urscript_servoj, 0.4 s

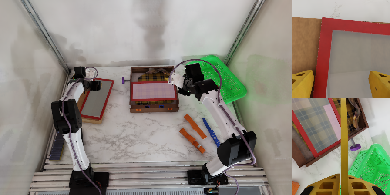R joints 18 93 91 -48 2 -53, 422 -186 254, 62 14 -77, 75 -40 53, 4. L joints 8 128 101 -28 10 11, 563 349 72, 57 -10 -82, -12 -99 3, 60. Camera -104 1 986, 52 0 -85, -2 -100 -1
servoj([0.3108, 1.6277, 1.5967, -0.8410, 0.0377, -0.9289]) # right
rq_move(245) # right
servoj([0.1467, 2.2398, 1.7563, -0.4939, 0.1667, 0.2000]) # left
rq_move(90) # left

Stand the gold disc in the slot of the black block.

servoj([0.1852, 1.6080, 1.6635, -1.1120, -0.0220, -0.8965]) # right
rq_move(255) # right
servoj([0.0901, 2.2026, 1.7029, -0.5242, 0.1464, 0.1611]) # left
